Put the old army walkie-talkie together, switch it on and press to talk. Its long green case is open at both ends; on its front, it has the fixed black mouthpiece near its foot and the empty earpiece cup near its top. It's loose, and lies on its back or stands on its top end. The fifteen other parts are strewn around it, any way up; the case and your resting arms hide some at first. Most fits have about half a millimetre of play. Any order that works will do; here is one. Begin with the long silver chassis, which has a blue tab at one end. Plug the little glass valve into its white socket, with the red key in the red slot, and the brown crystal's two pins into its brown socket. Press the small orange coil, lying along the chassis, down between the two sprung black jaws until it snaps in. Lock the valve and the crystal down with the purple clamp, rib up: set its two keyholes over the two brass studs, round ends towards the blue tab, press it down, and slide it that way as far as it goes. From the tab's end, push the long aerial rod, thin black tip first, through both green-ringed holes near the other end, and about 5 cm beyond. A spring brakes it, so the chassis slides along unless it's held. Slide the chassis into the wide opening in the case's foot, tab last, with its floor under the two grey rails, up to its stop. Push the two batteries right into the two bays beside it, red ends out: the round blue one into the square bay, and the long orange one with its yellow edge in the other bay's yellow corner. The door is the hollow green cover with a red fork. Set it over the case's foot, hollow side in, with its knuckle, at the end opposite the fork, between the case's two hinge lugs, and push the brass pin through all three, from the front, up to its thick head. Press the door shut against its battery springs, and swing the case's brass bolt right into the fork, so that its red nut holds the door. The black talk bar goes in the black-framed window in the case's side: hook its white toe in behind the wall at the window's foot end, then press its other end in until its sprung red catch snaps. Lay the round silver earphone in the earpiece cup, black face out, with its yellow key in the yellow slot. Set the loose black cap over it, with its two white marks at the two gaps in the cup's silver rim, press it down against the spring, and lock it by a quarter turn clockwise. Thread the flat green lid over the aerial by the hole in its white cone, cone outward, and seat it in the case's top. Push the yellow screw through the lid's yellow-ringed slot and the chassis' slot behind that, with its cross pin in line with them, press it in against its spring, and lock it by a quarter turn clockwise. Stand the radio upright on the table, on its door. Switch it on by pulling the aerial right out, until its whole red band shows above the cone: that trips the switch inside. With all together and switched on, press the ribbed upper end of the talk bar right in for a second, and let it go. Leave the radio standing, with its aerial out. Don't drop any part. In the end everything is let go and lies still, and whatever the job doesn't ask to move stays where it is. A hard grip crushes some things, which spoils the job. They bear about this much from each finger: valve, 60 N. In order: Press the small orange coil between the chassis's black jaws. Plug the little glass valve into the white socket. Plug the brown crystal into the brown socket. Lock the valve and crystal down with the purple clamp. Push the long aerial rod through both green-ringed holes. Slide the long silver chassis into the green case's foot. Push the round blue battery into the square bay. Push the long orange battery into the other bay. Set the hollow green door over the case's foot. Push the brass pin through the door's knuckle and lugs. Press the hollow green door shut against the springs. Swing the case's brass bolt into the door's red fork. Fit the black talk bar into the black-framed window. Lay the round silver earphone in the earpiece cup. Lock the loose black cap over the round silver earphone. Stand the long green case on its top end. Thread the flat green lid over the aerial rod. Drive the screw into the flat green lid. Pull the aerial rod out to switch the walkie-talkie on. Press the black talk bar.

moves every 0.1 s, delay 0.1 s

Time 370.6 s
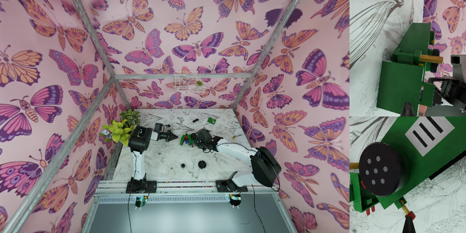C550 R542704352474585545582544464000 L508709369596527502527404498000

R499529504 L522510491
R499531503 L519511491498499500500
R500524502 L517509491
R499517500 L515508492
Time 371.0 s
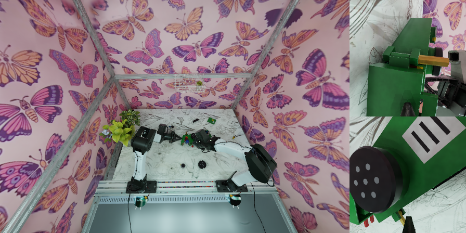C550 R541709354475586545583543464000 L515710365596527501527404498000

R500512499 L510507494
R500512497 L509507496
R501513496 L508507496
R502513496 L509508495
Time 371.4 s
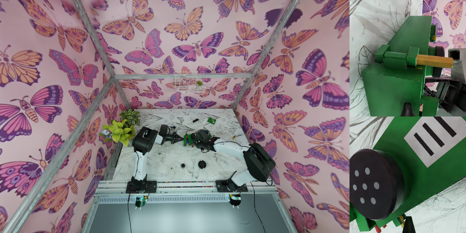C550 R541709355474585546582544464000 L518710364596526501526404498000

R502512496 L509509494
R501508497 L511508494
R499503499 L510508494
L507508496
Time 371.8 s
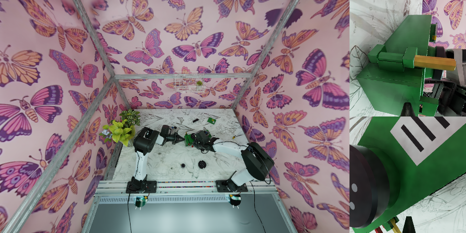C550 R542712354476586544583542464000 L520710363596526502527404498000

L505508496
L505508496
L505508496
L505508496
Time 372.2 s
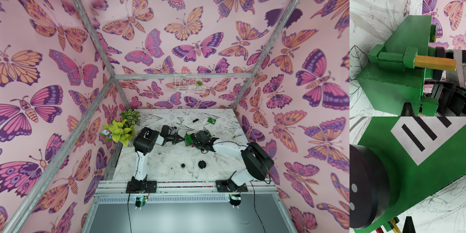C550 R542712354475586544583542464000 L520710363596526502526404499000

L505508496
L504508496
L503506497
L501503499
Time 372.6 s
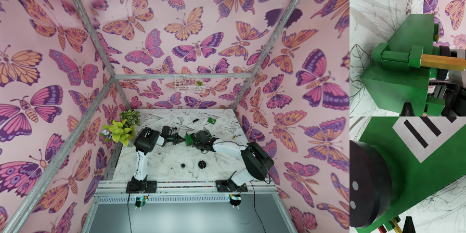C550 R541712354475586544583543464000 L521712362596527502527404499000

hold
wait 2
R498500495 L500500500
R495499491
R493500489 L501500500
